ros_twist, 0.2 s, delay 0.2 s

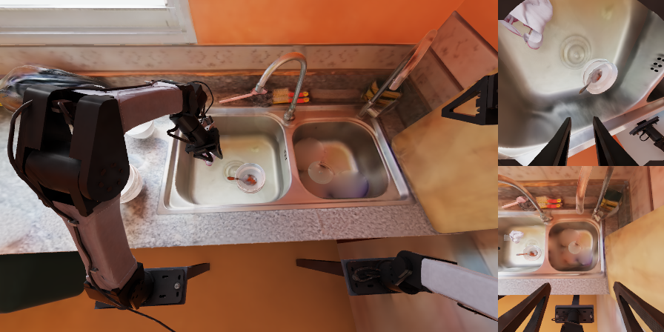R 273 -353 515, 50 0 -87, 0 -100 0, 92. L 360 145 212, -18 -36 -92, 5 -93 35, 33. Camera 62 56 748, 44 -4 -90, -4 -100 2

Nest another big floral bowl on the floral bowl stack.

right_twist: {linear: {x: 0.000, y: 0.000, z: 0.000}, angular: {x: 0.00, y: 0.00, z: 0.00}}
right_gripper: {position: 0.092}
left_twist: {linear: {x: 0.005, y: -0.048, z: -0.035}, angular: {x: -0.07, y: -0.06, z: -0.30}}
left_gripper: {position: 0.034}
